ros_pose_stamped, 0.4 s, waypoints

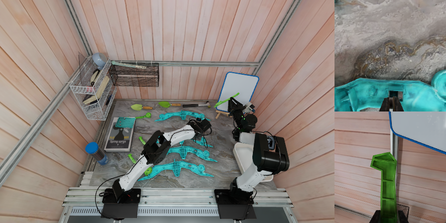R 477 -336 295, 94 21 27, 27 1 -96, 16. L 369 -123 50, 47 -10 -88, -33 -94 -7, 4. Camera -128 67 886, 65 -1 -76, 0 -100 1
right_pose: {position: {x: 0.4773, y: -0.3365, z: 0.2950}, orientation: {x: -0.480, y: 0.366, z: -0.515, w: 0.608}}
right_gripper: {position: 0.0163}
left_pose: {position: {x: 0.3691, y: -0.1228, z: 0.0504}, orientation: {x: 0.954, y: -0.170, z: 0.249, w: 0.009}}
left_gripper: {position: 0.0040}

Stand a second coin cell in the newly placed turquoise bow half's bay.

right_pose: {position: {x: 0.4773, y: -0.3365, z: 0.2948}, orientation: {x: -0.481, y: 0.366, z: -0.515, w: 0.608}}
right_gripper: {position: 0.0000}
left_pose: {position: {x: 0.3695, y: -0.1248, z: 0.0449}, orientation: {x: 0.953, y: -0.170, z: 0.252, w: 0.011}}
left_gripper: {position: 0.0009}
